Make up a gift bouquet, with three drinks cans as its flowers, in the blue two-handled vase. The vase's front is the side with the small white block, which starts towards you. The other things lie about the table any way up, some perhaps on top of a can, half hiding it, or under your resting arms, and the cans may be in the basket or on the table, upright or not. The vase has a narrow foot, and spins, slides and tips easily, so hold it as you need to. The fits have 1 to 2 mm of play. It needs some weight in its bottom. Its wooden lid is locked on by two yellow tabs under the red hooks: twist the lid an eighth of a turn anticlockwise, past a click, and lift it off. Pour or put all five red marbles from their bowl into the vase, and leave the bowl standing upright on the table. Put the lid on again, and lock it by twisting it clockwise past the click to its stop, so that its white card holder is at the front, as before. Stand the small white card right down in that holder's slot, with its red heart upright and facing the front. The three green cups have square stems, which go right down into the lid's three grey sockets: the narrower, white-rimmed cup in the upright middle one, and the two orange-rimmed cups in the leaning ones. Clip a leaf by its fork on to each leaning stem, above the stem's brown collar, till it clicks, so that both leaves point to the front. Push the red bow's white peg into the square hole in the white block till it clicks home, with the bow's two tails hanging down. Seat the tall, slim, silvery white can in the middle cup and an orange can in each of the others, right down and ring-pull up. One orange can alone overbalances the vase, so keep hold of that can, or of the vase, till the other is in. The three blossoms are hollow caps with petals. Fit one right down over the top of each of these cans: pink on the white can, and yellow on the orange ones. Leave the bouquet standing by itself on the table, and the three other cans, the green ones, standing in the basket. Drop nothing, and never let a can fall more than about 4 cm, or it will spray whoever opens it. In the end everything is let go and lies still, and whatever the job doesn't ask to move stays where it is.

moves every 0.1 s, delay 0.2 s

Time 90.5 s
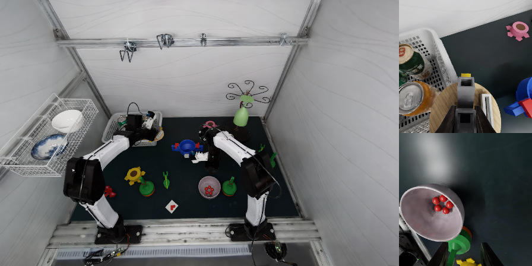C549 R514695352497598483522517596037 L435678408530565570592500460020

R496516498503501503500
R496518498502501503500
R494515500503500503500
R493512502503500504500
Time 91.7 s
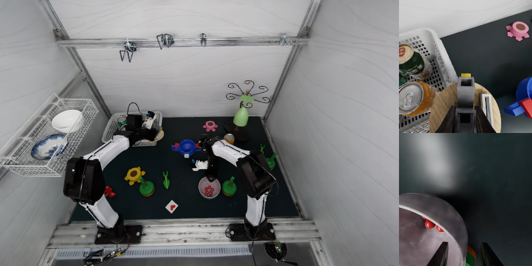C549 R514709348498598482522518596037 L435678408530565570592500460020

R499501498
R498499500
R498499500
R498498501500500501500
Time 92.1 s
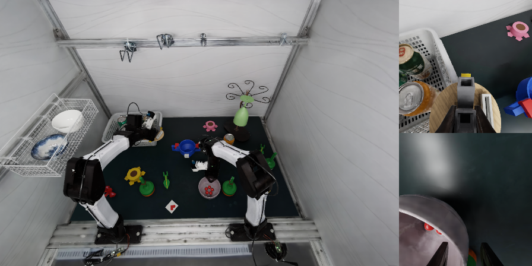C549 R514710348498598482522518596037 L435678408530565570592500460020

R498498501
R498498501
R499498501501500501463
R498498501501500501463
R498498501501500501486
R499495502501500501495
R499495502501500501495
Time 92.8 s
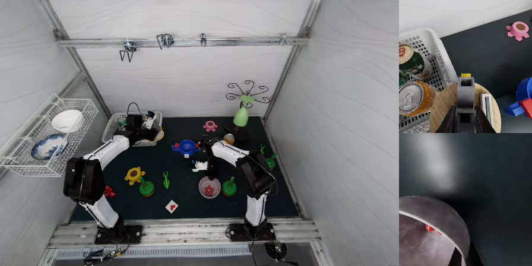C549 R514710348498598481523519596005 L435678408530565570592500460020

R499495502501500501495
R499495502
R499495502
R499495502
R499495502
R499495502
R499496502
R499496502
R500497501
R500497500
R500498499
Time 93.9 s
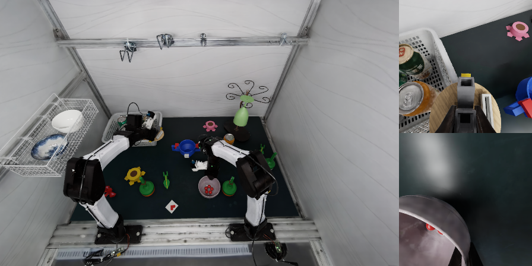C549 R514709349497598482522518596005 L435678408530565570592500460020

R500498499
R501498499
R501498499
R500498499
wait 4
